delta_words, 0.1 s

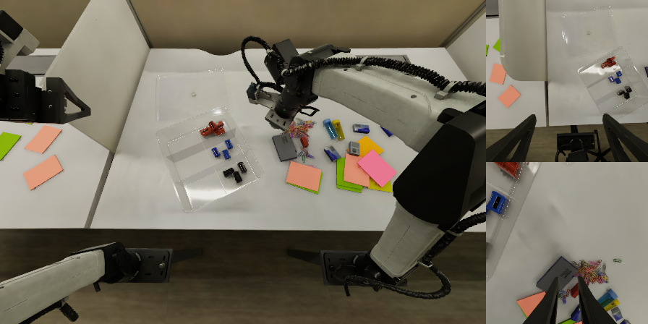R 101 461 345, -9 97 24, 53 -16 83, 27. L -340 257 222, 3 89 46, 100 -1 -4, 94. Camera 554, -1 91 41, 100 1 0

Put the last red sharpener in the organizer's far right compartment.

R right 31 up 12 near 10 tipnear 2 cw 14 tipleft 5 close 1 L right 0 tipaway 0
